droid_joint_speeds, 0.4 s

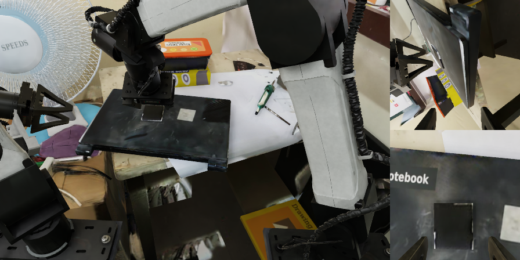R joints 55 120 93 -48 20 52, 312 108 59, 42 -1 -91, 0 -100 1, 64. L joints 46 121 68 -80 55 -113, 264 302 58, 31 -85 -42, 17 48 -86, 47. Camera -196 0 439, 74 1 -67, 3 -100 3

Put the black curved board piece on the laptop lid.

[0.00, 0.01, 0.00, 0.00, 0.00, 0.00, 0.32, 0.00, 0.00, 0.00, 0.00, 0.00, 0.00, 0.50]
